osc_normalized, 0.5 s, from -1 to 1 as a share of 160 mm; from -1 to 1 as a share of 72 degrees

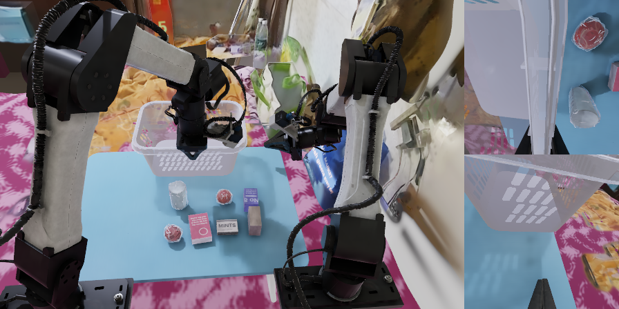R 441 -190 68, 28 86 -43, 95 -17 28, 0. L 348 20 128, 17 1 -99, -99 4 -16, 16. Camera -249 0 666, 73 -9 -67, -9 -100 4

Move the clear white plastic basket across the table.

[0.000, 0.000, 0.000, 0.000, 0.000, 0.000, 1.00, -0.012, 0.008, -0.026, 0.006, 0.011, -0.003, 0.15]
